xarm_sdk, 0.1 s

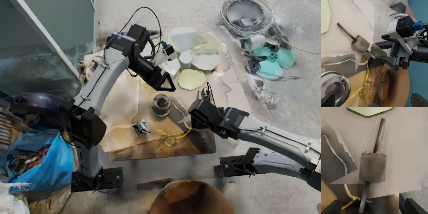R 204 -145 95, 44 3 -90, 2 -100 -2, 78. L 296 -5 217, -32 -69 -65, -67 -32 67, 91. Camera -18 37 894, 32 -2 -95, -9 -100 -2
right.set_servo_cartesian([203.7, -145.1, 94.7, -179.0, -26.3, 0.9])
right.set_gripper_position(722)
left.set_servo_cartesian([295.9, -4.9, 217.2, 134.5, -21.1, -44.3])
left.set_gripper_position(838)

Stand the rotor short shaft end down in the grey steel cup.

right.set_servo_cartesian([212.2, -145.3, 94.4, -179.7, -28.4, -3.3])
right.set_gripper_position(717)
left.set_servo_cartesian([301.6, -8.6, 231.1, 128.3, -18.0, -37.2])
left.set_gripper_position(845)
